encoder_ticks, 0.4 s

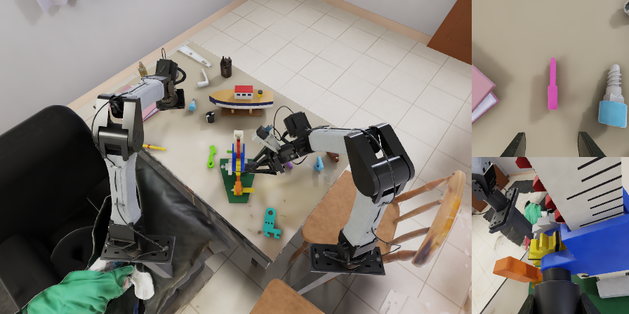R joints 24 106 56 -21 -64 -39, 252 -31 91, -24 88 -41, 89 2 -46, 36. L joints -5 126 96 -31 -7 -13, 536 283 57, 50 9 -86, 17 -99 0, 44. Camera -189 0 857, 53 3 -85, 5 -100 -1
2323,3249,2686,1806,1317,1609,36,1990,3482,3145,1696,1963,1901,44

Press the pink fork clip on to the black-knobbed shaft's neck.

2323,3249,2686,1806,1317,1609,0,1992,3510,3158,1714,1966,1907,44
